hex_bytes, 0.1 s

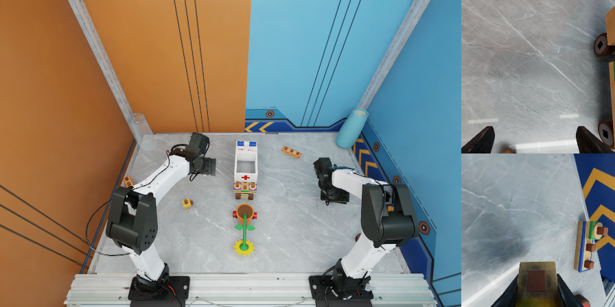R 448 821 445, 59 81 9, 77 -52 -36, 31. L -127 735 548, 4 86 51, 100 -1 -7, 85. Camera 871, -1 76 65, 100 1 0

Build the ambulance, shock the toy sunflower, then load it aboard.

80B7FA8067F486D8B9FFF8008008008008008001A8
